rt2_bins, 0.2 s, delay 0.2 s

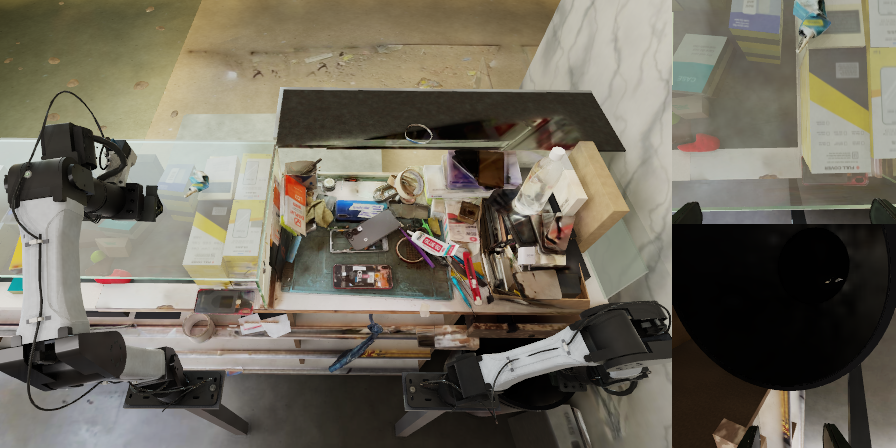R 87 -624 -107, 30 1 -95, -95 0 -30, 36. L 281 354 322, 47 -1 -88, -1 -100 1, 92. Camera -173 -45 938, 56 0 -83, 1 -100 1

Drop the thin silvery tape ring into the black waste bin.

0 126 133 147 130 129 131 157 128 128 128 128 128 128 0
